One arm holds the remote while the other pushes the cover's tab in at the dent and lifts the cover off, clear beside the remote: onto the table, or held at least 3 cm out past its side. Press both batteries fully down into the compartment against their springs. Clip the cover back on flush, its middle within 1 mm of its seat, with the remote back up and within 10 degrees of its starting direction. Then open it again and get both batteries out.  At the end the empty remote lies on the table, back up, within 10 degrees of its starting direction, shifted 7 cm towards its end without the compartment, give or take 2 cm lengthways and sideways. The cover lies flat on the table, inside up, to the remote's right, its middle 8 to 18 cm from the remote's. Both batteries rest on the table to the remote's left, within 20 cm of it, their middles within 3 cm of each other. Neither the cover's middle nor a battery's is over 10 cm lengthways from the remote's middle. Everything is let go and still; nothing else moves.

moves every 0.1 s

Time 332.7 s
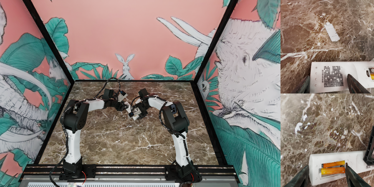C550 R486715372446584497445467577064 L468714396569564534556482419064

R498477505506499506500
R498480504505499505500
R498483504504499505500
R498486504504499505500
R498488503503499504500
R498488503503499504500
R498488504503499504500
R498488504503499504500
R498488503503499504500
R498488503503499504500
R498488503503499504500
R498488503503499504500
R498488503503499504500
R498488503503499504500
R497488503503499504500
R497488502503499504500
R497489502503499504500
R497489502503499504500
R497489502502499504500
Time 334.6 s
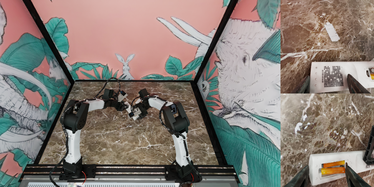C550 R486714372445584498445466577064 L468714396569564534556482419064

R497489502502499503500
R497489502502499503500
R497491503502499502514
R498493503501500501513
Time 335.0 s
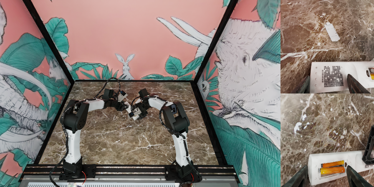C550 R486714373445583499445465576073 L468714396569564534556482419064

R499492502500500500508
R500492500
R500485500500500501500
R500478500501500501500
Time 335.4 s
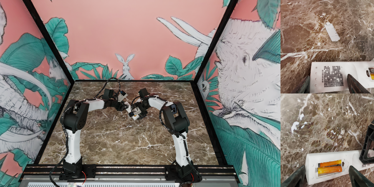C550 R485714374445583500445464576077 L468714396569564534556482419064

R501476500
R500473499
R501481499500500500500
R501490497498500500500
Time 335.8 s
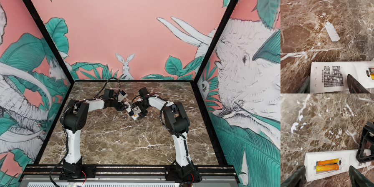C550 R485712374444583500445463575077 L468714396569564534556482419064

R502493497
R501492497
R501492497
R501492496
R501492497
R501492497
R501492497
R501492497
R501492497
R501493497
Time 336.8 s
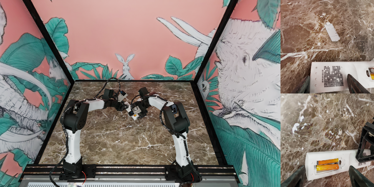C550 R485711374445583499445465576077 L468714396569564534556482419064

R501494498
R500496498
R500495499
R499495500
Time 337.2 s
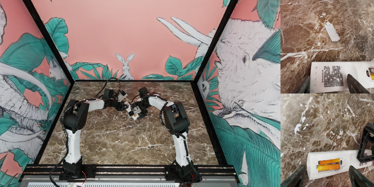C550 R486711373445584498445466576077 L468714396569564534556482419064

R499495500
R499495500
R499495500
R499495500
R499495500
R499495500
R499495500
R498471504505500503500
R496448508509501505500
R497450507507506506500
R498465503502510506500
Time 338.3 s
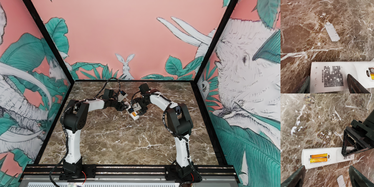C550 R485699375442581505448458574077 L468714396569564534556482419064

R500489499495517505500
R500505499491521505500
R499509501490524506500
R498501506493526507500
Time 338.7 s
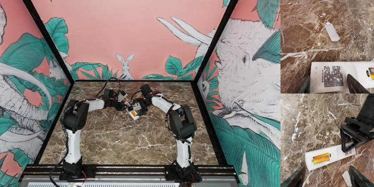C550 R486699373440580509464464586077 L468714396569564534556482419064

R497495510495528508500
R497493511496528508500
R496495511496528508500
R496497511496528507500
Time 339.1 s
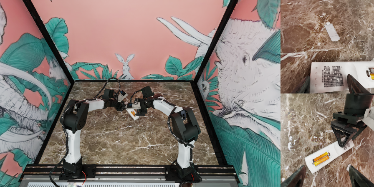C550 R486698374439577519489468594077 L468714396569564534556482419064

R496498512495529507500
R496496512496529507500
R496495513496529508500
R497494514496529508500
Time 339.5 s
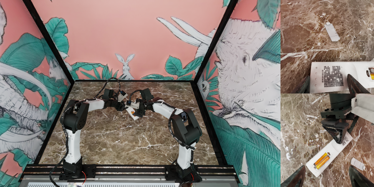C550 R485698375441576528515476596077 L468714396569564534556482419064

R496494515496529508500
R496494515497530508500
R496503514495530507500
R497511514494530506500
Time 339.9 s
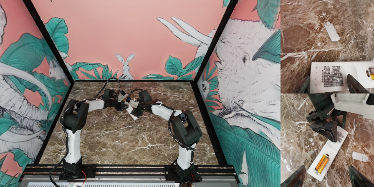C550 R484698377446575537540485590077 L468714396569564534556482419064

R497514517494530505500
R496518519493530505500
R496518518493530505500
R496513518494530505500
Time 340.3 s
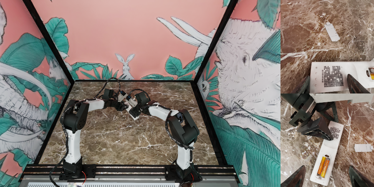C550 R483702379454578542562494578077 L468714396569564534556482419064

R495505518497529505500
R495501518498527505500
R497507515498521503500
R500514511498515501500
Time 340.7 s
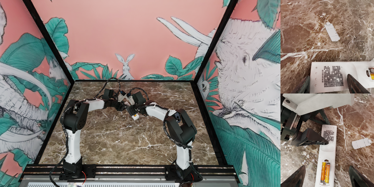C550 R482701382460578548577500564077 L468714396569564534556482419064

R501518509498510499500
R500516507499507499500
R500514506500505499500
R500513504501504498500
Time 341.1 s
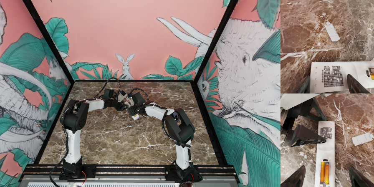C550 R483704382463580548580502560077 L468714396569564534556482419064

R501513503501503498500
R500513503501503498500
R500513503501503498500
R500513503501503498500
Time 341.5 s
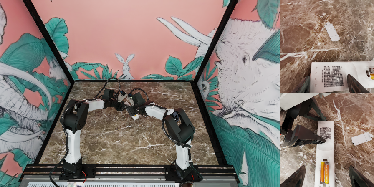C550 R483704382463580548581502559077 L468714396569564534556482419064

R500513503501502498500
R500513503
R500513503
R500513503
R500513503
R500511503
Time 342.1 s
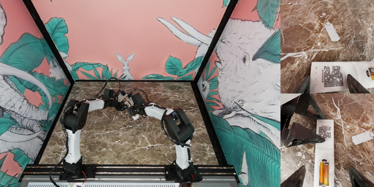C550 R483706382465580548581501558077 L468714396569564534556482419064

R499507502
R499501503
R499498503
R499498502
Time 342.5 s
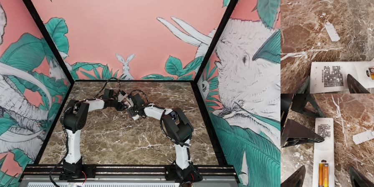C550 R483708383466580548581500558077 L468714396569564534556482419064

R499498502
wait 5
R499499501500500501495
R499499500500500501495
R500500500500500500490
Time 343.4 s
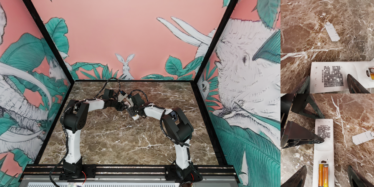C550 R483707383465580549582500558071 L468714396569564534556482419064

R500500500500500500490
R500500500500500500490
R500500500500500500490
R500500500500500500490
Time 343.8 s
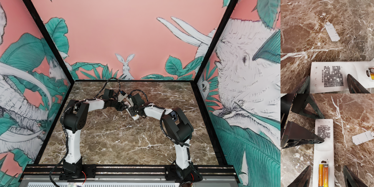C550 R483707383465580549582500558055 L468714396569564534556482419064

R500500500500500500490
R500500500500500500490
R500500500500500500490
R500500500500500500490
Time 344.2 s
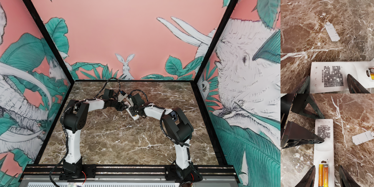C550 R483707383465580549582500558040 L468714396569564534556482419064

R500500500500500500490
R500500500500500500490
R500500500500500500490
R500500500500500500490
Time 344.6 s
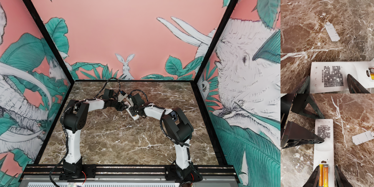C550 R483707383465580549582500558025 L468714396569564534556482419064

R500500500500500500493
hold
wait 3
R499499499500499501500
R497498499
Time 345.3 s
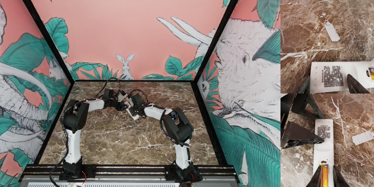C550 R483707383465580549582500558021 L468714396569564534556482419064

R498502498499498501500
R498506498
R499509498498498499500
R500512497497499499500
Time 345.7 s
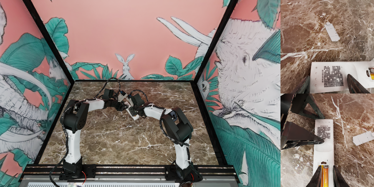C550 R483708383465580549582500558021 L468714396569564534556482419064

R500510497497499499500
R500508497
R500508497498499499500
R500507497
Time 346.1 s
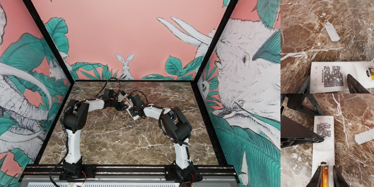C550 R483711383466581548582500558021 L468714396569564534556482419064

R500510497497499499500
R500510497497499499500
R500508497497499499500
R500505497
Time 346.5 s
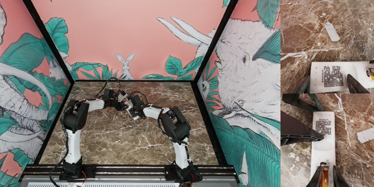C550 R483713383467582547582500558021 L468714396569564534556482419064

R500502497
R500502497
R500502498
R500502498
R500502497
R500502497
R500502497
R500502498
R500502498
R500502497
R500502497
R499502498
R500503495497498500500
R499503492496498500500
R499503492496498500500
R500504492496498500500
R500504492496498500500
R500504492496498500500
R500504492496498500500
R500504492496498500500
R500504492496498500500
R500503493496498500500
R500503493496498500500
R500503493496498500500
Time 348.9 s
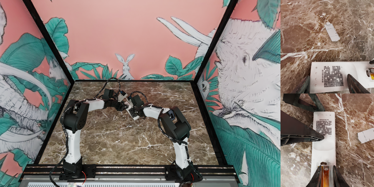C550 R483713383466582546581501558021 L468714396569564534556482419064

R500503493497498499500
R500503493497498499500
R500503493497498499500
R500504493497498499500
R500503493497499499500
R500503493497499499500
R500503493497498499500
R500501496499499500495
R499499499501500501495
